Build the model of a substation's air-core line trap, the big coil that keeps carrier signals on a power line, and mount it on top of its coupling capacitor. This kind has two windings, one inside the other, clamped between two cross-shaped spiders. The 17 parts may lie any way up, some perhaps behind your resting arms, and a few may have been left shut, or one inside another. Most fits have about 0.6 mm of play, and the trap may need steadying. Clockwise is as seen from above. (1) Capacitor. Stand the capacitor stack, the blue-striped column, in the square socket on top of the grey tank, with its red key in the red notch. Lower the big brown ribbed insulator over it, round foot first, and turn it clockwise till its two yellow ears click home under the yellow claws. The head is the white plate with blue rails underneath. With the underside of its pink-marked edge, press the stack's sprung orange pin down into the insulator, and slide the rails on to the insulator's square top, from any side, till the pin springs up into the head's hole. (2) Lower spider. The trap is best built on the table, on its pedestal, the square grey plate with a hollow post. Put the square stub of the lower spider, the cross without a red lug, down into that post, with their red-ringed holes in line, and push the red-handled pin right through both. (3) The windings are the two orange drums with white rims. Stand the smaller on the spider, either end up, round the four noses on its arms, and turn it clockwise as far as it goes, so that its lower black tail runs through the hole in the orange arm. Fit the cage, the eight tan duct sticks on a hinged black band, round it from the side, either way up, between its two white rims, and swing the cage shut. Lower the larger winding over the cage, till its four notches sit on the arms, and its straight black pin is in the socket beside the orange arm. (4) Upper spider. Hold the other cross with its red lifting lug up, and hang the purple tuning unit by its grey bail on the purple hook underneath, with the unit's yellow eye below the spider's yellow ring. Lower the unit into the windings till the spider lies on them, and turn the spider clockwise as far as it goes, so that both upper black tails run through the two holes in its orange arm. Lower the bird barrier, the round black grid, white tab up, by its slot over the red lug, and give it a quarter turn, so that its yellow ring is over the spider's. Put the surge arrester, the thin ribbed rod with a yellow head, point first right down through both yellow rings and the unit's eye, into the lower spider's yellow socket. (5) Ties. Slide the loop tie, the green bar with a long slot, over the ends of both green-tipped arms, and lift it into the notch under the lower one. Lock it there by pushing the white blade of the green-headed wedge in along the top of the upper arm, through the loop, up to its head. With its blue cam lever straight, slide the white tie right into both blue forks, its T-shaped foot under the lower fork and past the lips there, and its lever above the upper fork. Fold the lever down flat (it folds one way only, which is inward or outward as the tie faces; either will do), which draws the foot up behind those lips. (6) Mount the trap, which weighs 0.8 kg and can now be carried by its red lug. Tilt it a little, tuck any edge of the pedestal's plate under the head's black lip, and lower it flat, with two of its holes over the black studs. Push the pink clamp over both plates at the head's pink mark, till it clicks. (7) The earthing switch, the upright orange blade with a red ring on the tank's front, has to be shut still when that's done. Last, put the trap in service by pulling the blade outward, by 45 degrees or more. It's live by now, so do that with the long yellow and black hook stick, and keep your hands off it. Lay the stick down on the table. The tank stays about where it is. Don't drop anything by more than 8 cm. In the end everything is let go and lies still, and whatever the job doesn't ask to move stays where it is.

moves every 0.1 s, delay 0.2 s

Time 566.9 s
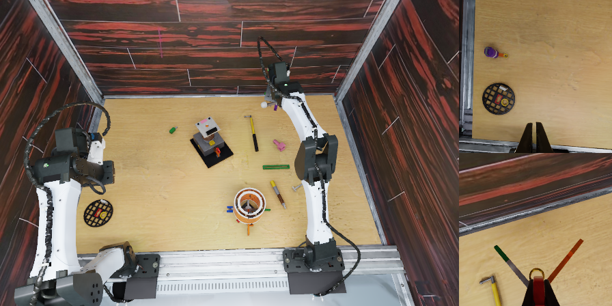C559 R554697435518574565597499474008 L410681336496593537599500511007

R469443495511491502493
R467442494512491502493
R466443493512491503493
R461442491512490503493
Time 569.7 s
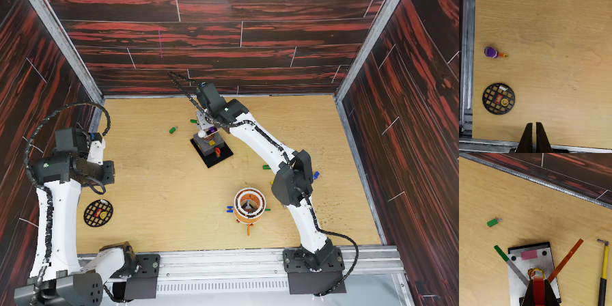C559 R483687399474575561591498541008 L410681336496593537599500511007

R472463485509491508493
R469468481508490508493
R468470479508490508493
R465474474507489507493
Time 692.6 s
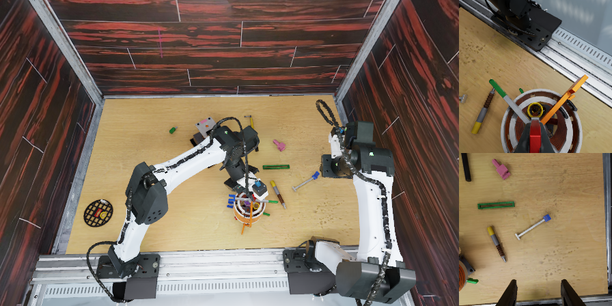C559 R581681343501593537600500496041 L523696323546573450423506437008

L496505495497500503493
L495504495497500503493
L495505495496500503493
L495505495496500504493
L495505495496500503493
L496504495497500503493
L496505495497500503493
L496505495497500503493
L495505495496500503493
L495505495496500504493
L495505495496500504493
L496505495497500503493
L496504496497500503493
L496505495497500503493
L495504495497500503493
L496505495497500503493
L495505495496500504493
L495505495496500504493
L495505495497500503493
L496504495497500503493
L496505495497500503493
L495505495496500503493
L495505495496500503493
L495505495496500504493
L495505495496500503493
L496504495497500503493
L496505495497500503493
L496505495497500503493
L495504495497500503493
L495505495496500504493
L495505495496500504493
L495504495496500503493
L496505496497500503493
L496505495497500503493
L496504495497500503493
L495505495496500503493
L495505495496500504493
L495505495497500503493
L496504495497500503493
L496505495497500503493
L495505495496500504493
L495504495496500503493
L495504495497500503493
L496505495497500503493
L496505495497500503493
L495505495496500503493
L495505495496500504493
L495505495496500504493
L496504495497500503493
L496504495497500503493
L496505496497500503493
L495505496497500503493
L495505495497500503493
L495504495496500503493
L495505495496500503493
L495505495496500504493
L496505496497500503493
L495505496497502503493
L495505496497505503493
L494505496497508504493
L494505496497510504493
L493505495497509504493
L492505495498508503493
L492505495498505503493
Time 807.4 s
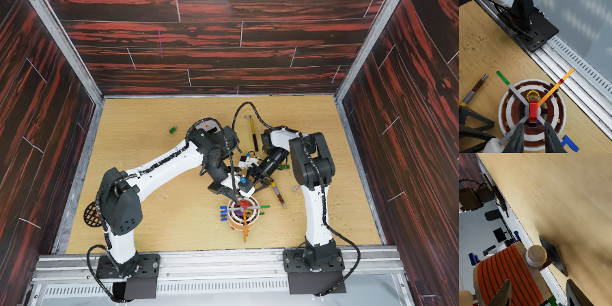C559 R521721340436545438552585508051 L512691321554570453436497423022

R528468503514506492500 L487493514500488505500
R523475501510507491500 L487495513500488506500
R519480499507507492500 L487497511500489506500
R517481499505507493500 L487498510500489506500
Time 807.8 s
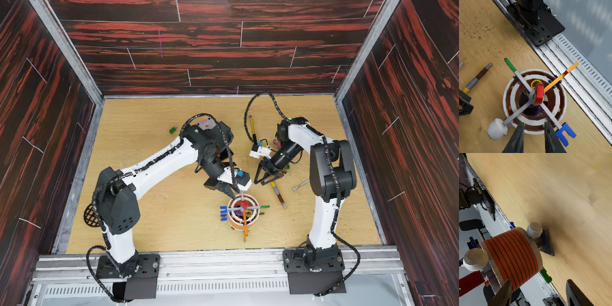C559 R531712344439563452558577527051 L508691325555571457444493417022

R517479499506508493500 L485498511500488506500
R517478499506509494500 L485498512500487506500
R517478498506509494500 L484498513500486506500
R517478498506509494500 L484498514500486506500
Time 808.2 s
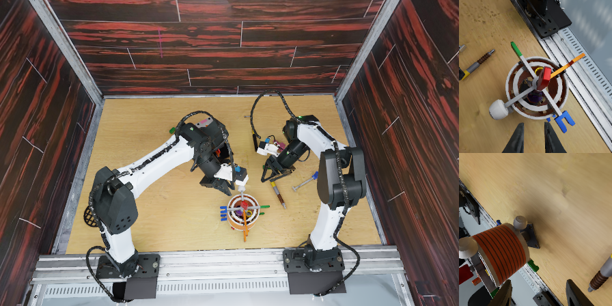C559 R537710345445573461566568533051 L505692328554574460453488413022

R516479498506509494500 L485498514500486506500
R516480497506510494500 L485498514500486506500
R516480496507510495500 L484499513500486506500
R516480496507510495500 L484499513500485506500
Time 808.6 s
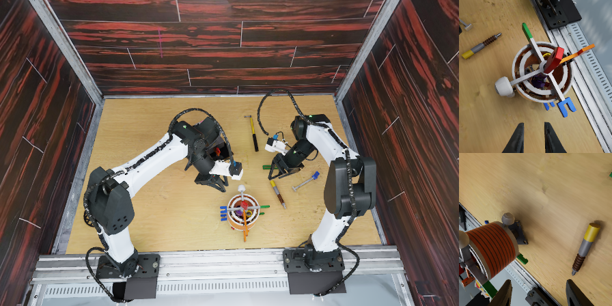C559 R544707347450582471573557536051 L500693331553577465464483408022

R521477497509513492500 L479500516500481508500
R527475498512515490500 L474501520500478510500
R531473497514517488500 L471502523500475511500
R533472497515518488500 L469503524499474511500
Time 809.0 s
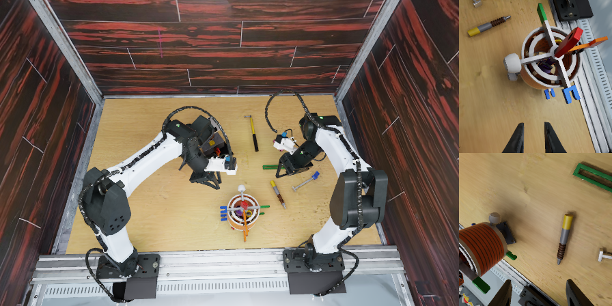C559 R551703348457589484581545536051 L494695334551580470479477405022

R532473496514519488500 L469504522499473511500
R532475495514520488500 L468504521499473510500
R532475493514520489500 L468503519500472510500
R531474493514521490500 L469502520500472510500
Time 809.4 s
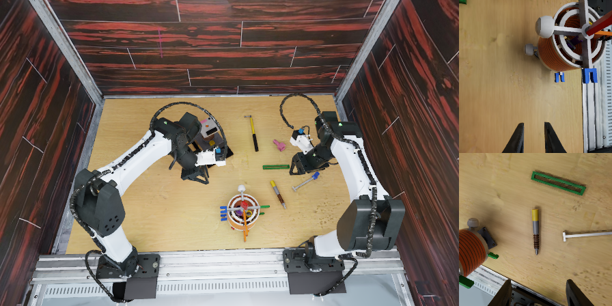C559 R563696347472596505592526530051 L484697340548585478505472404022

R530473492514521491500 L469502519501472509500
R528473492515521492500 L469502520501472509500
R523476492513519494500 L467503518501472509500
R519477492513518495500 L468502518501472509500
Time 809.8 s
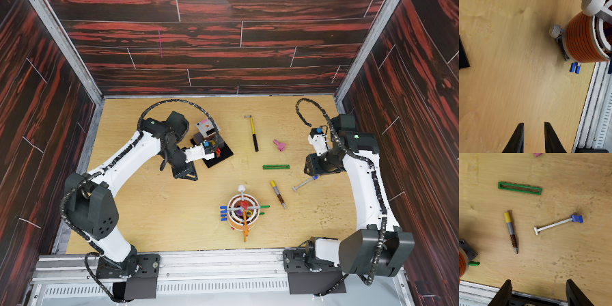C559 R574689345488597522598508516051 L474700344543589485532470410022

R513481495510514497500 L467502516501471509500
R509484496509512499500 L467502515502471508500
R504488499507509502500 L466502514502471508500
R500491500506506503500 L466502514502471508500
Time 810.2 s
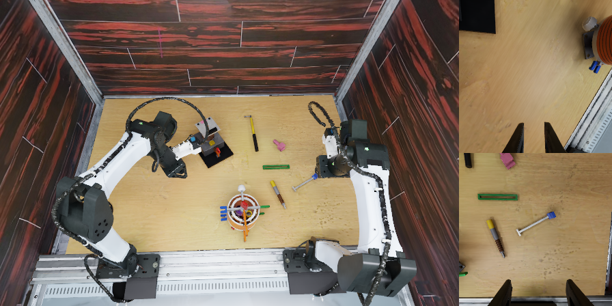C559 R580684343501595532600498503051 L463702347537593492556471423022

R498492501506504504500 L466502514503471508500
R496492501505504504500 L466503513503470508500
R496492501505503504500 L465502512503470508500
R495492501505503504500 L465501512503470508500
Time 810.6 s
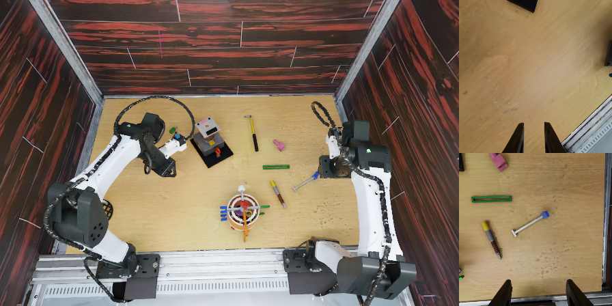C559 R582683343503594533600497499051 L453704348531595499577474441022

R495492501506503505500 L465502511503470508500
R495492501506503505500 L465502509504470508500
R495492501506503505500 L464502507504470508500
R494492501505502505500 L464502507504470508500
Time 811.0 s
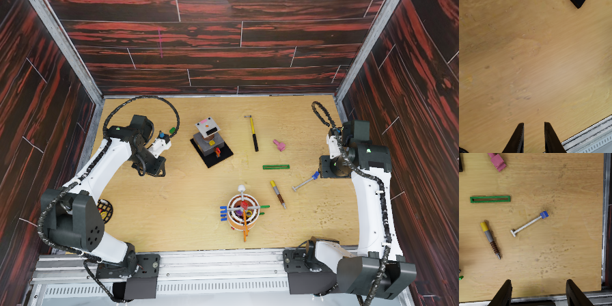C559 R582683343504594533600496499051 L443706349523597504591479465022

R494492501505502505500 L464502506505470508500
R494493501505502504500 L464502505505470508500
R494494502504502504500 L464502504505470508500
R495494502504502504500 L464501504505469508500
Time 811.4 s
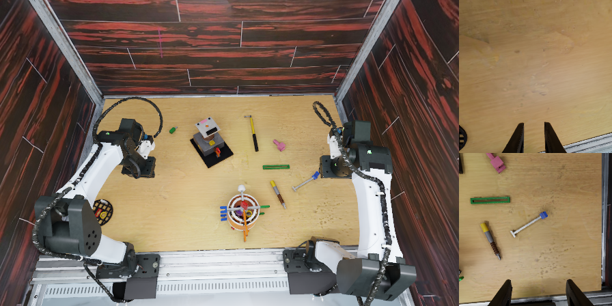C559 R582683342504594534600496498051 L433708348516599507598485490022

R495495502504501504500 L464502503505469508500
R494495502504501504500 L464502501506469508500
R494495502504501504500 L463502500506469509500
R495495502504501504500 L463501499506470509500
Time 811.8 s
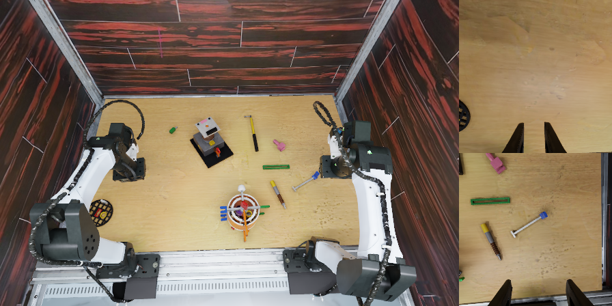C559 R582682342504594534600496497051 L423710346507599509598491517022

R495495502504501504500 L463501499507470509500
R494495501504501504500 L463502497507469510500
R494495501504501504500 L464502496507469510500
R494495501504501504500 L464501496507469510500
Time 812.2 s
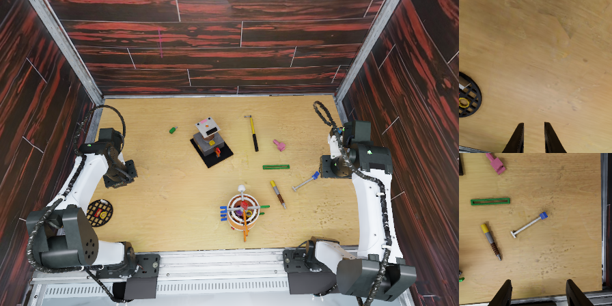C559 R582682342504594535600496497051 L414711343499599511590496543022

R495495502503501504500 L464501495507469510500
R495496502503501504500 L463502493507469510500
R495496502503501504500 L464502492507469511500
R495496502503500504500 L464502491508469511500
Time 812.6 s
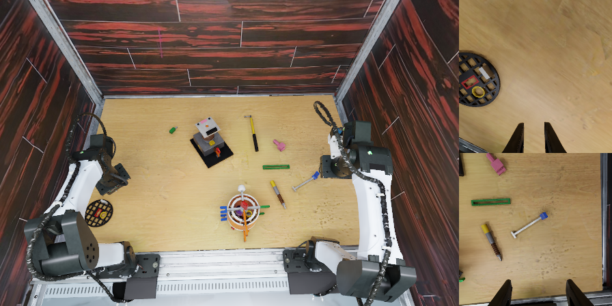C559 R582682342504594535600497497051 L406713339490599510575501566022

R495496502503500503500 L465502490508470511500
R496496501503500503500 L467502491508472511500
R496496501503500503500 L473500495507478510500
R496496501502500503500 L477501498506482510500
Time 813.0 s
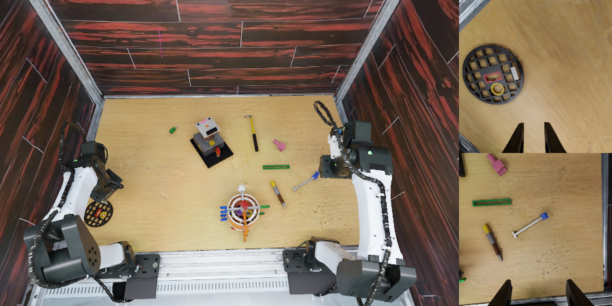C559 R582682342504593535600497497051 L398716334482598508555503584022

R496497501502500503500 L479501499506485509500
R496497501502500503500 L480502498506486509500
R496497501502500503500 L482501499505488508500
R496497501502500503500 L484501502505491507500
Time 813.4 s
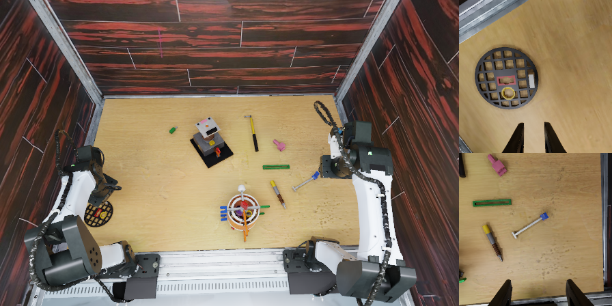C559 R582682342504593536600497497051 L393718331477597506542504591022

R496497501502500503500 L485502505505494507500
R496497501502500503500 L486504505504495506500
R497497501 L487506504504496506500
R498498501 L488504504503496506500
